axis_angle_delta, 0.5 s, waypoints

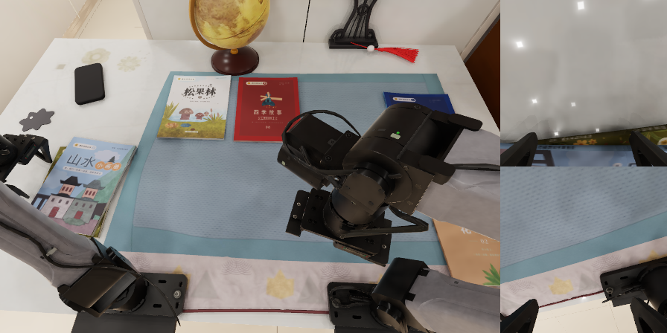R 87 -117 106, 0 -1 -100, -31 -95 1, 92. L 226 515 18, 0 0 -100, 99 -14 0, 92. Camera -45 -5 545, 51 5 -86, 5 -100 -2

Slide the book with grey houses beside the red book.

right position: 0.0 0.0 0.0; gripper: 9.2
left position: -0.4 -1.3 -0.1; rotation: 0.52 -0.79 0.31 1.5; gripper: 9.2
